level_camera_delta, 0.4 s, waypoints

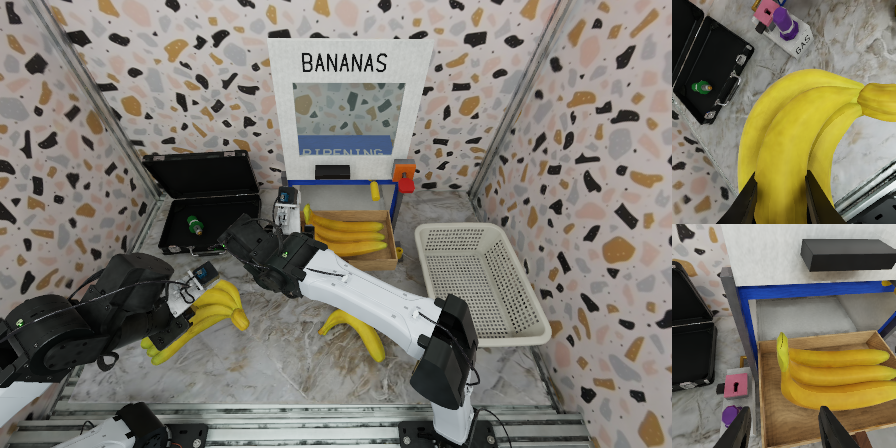R -75 518 417, 14 45 88, 99 -4 -13, 50. L -273 543 252, 10 82 57, 65 38 -65, 31. Camera 795, 1 77 64, 100 -1 0

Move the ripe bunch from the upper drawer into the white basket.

R511538577498498504499 L500500500500500500469
